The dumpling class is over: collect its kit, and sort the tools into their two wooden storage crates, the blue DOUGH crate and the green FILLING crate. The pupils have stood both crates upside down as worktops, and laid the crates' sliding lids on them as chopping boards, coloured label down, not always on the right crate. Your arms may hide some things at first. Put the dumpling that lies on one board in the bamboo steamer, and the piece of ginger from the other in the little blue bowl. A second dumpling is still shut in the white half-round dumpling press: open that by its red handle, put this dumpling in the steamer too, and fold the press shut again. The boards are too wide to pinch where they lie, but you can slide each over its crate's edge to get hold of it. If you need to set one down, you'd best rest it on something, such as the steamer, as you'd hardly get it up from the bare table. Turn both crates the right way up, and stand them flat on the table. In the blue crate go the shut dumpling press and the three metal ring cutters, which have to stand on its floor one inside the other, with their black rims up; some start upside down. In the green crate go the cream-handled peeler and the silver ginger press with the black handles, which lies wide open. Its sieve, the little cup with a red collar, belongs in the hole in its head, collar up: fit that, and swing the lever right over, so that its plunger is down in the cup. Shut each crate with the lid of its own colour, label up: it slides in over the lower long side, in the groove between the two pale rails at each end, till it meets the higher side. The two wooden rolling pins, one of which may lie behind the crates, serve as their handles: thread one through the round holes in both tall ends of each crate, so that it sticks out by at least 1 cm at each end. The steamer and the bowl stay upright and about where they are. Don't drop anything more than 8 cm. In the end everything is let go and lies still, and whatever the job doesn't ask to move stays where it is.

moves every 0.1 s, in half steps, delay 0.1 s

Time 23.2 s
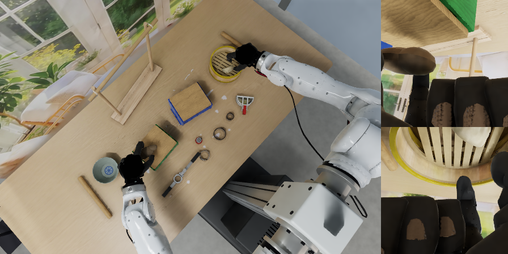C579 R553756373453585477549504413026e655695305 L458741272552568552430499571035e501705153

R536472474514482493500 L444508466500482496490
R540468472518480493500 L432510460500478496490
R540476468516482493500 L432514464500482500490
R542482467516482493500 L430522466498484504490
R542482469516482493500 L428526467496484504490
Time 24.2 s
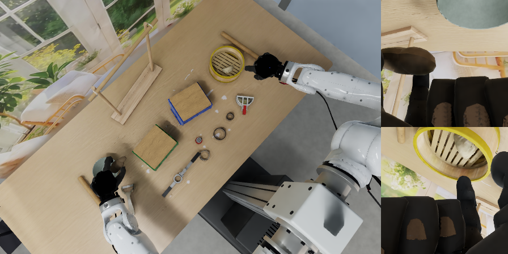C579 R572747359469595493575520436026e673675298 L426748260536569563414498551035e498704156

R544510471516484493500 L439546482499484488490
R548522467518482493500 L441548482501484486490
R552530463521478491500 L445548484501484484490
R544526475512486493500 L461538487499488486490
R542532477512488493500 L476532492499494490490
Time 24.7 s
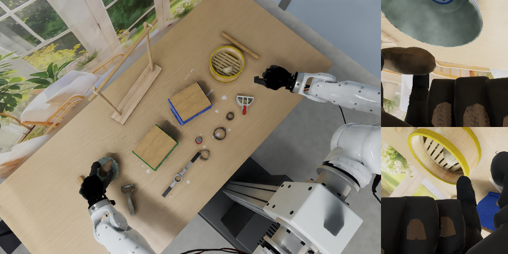C579 R583752351475597504585524454026e677671292 L413757256536565568409507541035e495705165

R546540473519482491500 L482532493500494494490
R546544471513486491500 L487532491500494494490
R540538476510488493500e503510478 L494532494
R531534480510488495500e503514478 L498530496
R529532486508492497500 L502530496
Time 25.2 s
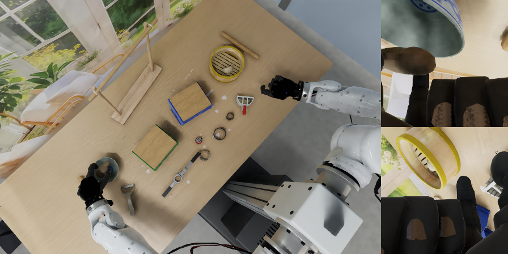C579 R592760345479597514592524470026e679670289 L410762256536563569408510538035e493706170

R523524489508494497500 L502526496
R519520489506496496500 L502522498
R510512493 L502516498
R506506496 L502520496
R502502498 L502524496
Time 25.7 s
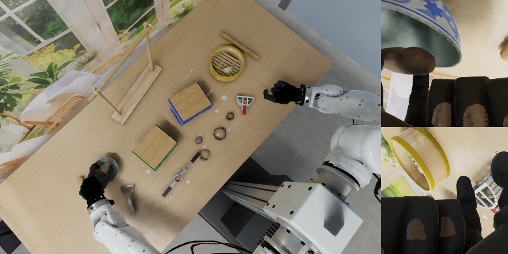C579 R595764343481596518594524474026e679672287 L410765256536563569408510538035e492706172

R502502500 L502526496
L502524498
Re501510488 L502524496
Re501510486 L504522496
L502518496
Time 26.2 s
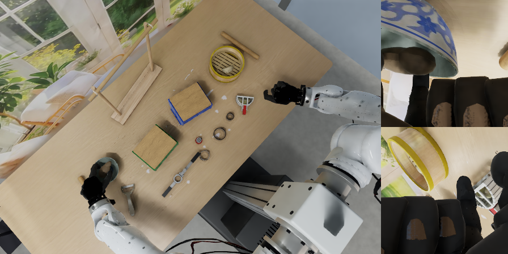C579 R595764343481596518594524474026e679672286 L410768256536563569408510538035e492706174

L502512498
L502510498
L502510496
L504510496
L504510496
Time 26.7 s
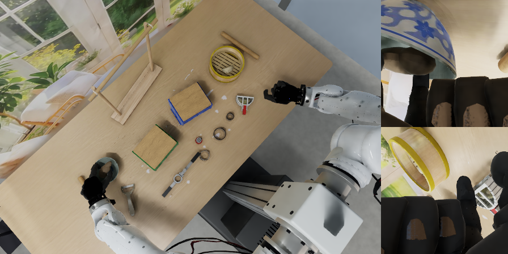C579 R595764343481596518594524474026e679673286 L410769256536563569408510538035e492706175

L502506498
L500504498
hold
hold
hold
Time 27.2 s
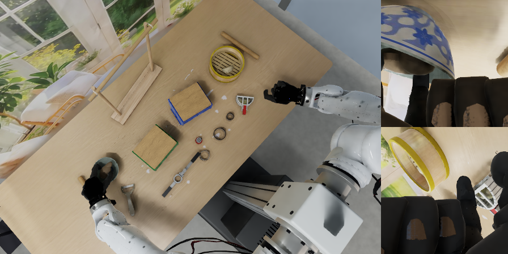C579 R595764343481596518594524474026e679673286 L410770255536563569408511538035e492706175

hold
R481506481503494492500 L500500500500500500514
R464510462505490482500 L500500500500500500511
R449506449505488480500 L500486500500500500505
R451506449505488482500 L500476500
R459506455503488486500 L500468502
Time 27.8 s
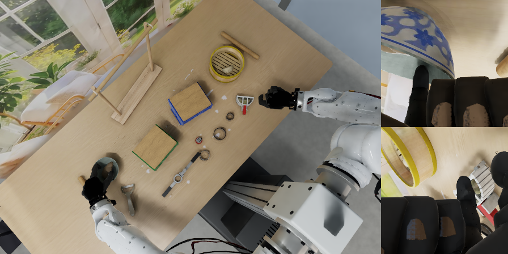C579 R588766336494597522598511481026e678672289 L410769255536563569408512538040e492706174

R470502468501492492500 L500474504
R475502476502494494500 L500476502
R479502479503494492500 L500476502
R479502479500494494500 L500476502
R483500483502496496500e496508502 L500480502
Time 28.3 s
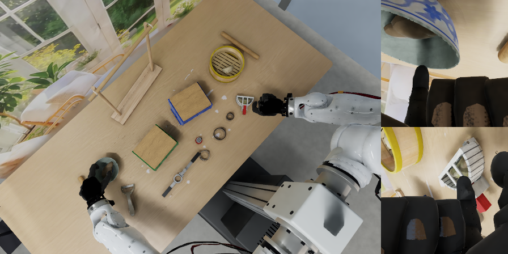C579 R583767330500597524599504487026e677673292 L410764255536563569408511538040e493706171

R487502483502498496500 L500482500
R487502483500498496500 L500484500
R485500485500496496500 L500484502
R485500487500496496500 L500484502
R491500489 L500486502
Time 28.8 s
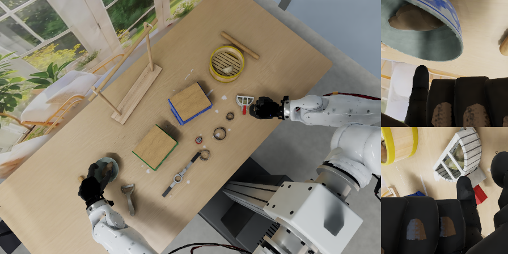C579 R580768327503597525599500489026e676674293 L410761255536563569408511538040e493705169

R494500494 L500490500
R498500496 L500492500
R498498498 L500494500
L500494502
L500494502
L500496500
